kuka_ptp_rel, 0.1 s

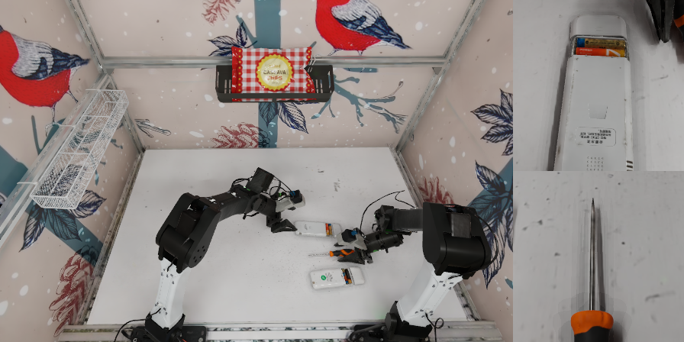R joints -8 107 47 -41 -50 -106, 249 -211 13, -2 79 -62, 100 3 1, 48. L joints -33 120 80 -16 45 45, 344 -57 75, -5 -80 -60, -100 4 2, 79. Camera -126 70 885, 64 -1 -77, -1 -100 0

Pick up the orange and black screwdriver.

R: PTP_REL {A1 -0.02, A2 -0.29, A3 -0.06, A4 0.04, A5 -0.14, A6 -0.03}
R: GRIP(45.2)
L: GRIP(80.0)
